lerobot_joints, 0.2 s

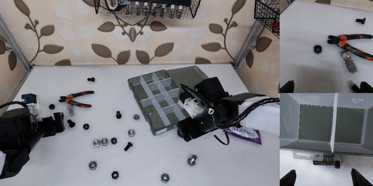R joints 16 89 50 -30 -4 -7, 310 -202 50, 32 17 -93, 41 -91 -3, 82. L joints -3 86 20 34 -9 -7, 363 313 62, 85 11 -52, 15 -99 5, 94. Camera 10 -13 571, 68 -2 -74, -3 -100 0
{"right_j1.pos": 15.8, "right_j2.pos": 88.7, "right_j3.pos": 49.6, "right_j4.pos": -30.4, "right_j5.pos": -4.1, "right_j6.pos": -7.3, "right_grip.pos": 87, "left_j1.pos": -2.9, "left_j2.pos": 86.0, "left_j3.pos": 20.1, "left_j4.pos": 34.0, "left_j5.pos": -9.2, "left_j6.pos": -7.3, "left_grip.pos": 100}

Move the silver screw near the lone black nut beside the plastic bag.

{"right_j1.pos": 16.1, "right_j2.pos": 90.7, "right_j3.pos": 46.9, "right_j4.pos": -23.7, "right_j5.pos": -3.0, "right_j6.pos": -8.6, "right_grip.pos": 86, "left_j1.pos": -2.9, "left_j2.pos": 86.0, "left_j3.pos": 20.1, "left_j4.pos": 34.0, "left_j5.pos": -9.2, "left_j6.pos": -7.3, "left_grip.pos": 100}
